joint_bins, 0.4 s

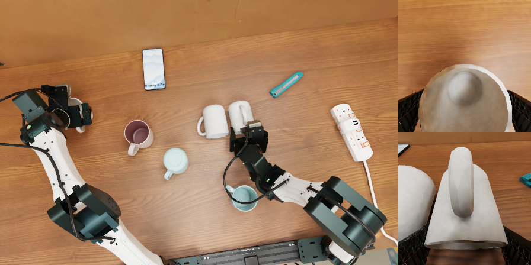R joints 37 117 42 39 30 20, 404 -54 39, 86 2 -51, 2 -100 -1, 77. L joints 28 144 127 -48 14 28, 536 488 82, 48 -3 -88, -5 -100 0, 97. Camera 225 124 957, 20 -3 -98, -15 -99 0

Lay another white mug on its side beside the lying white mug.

128 127 128 127 128 128 241 128 128 127 129 129 128 144
